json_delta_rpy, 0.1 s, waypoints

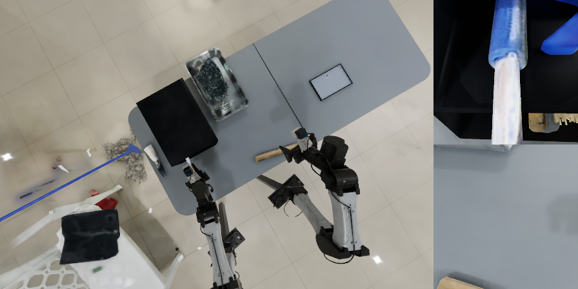R 258 -347 254, 62 -6 -78, -11 -99 -1, 94. L 462 62 163, 81 -16 -57, -19 -98 1, 16. Camera 439 -65 960, 3 -4 -100, -66 -75 1

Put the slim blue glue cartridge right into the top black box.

{"right": {"position": {"x": -0.7, "y": 0.7, "z": 0.2}, "rotation": {"roll": 0.0, "pitch": 0.0, "yaw": -0.3}, "grip": 1.00}, "left": {"position": {"x": 5.4, "y": 3.0, "z": -2.9}, "rotation": {"roll": 0.4, "pitch": -0.8, "yaw": -0.5}, "grip": 0.00}}
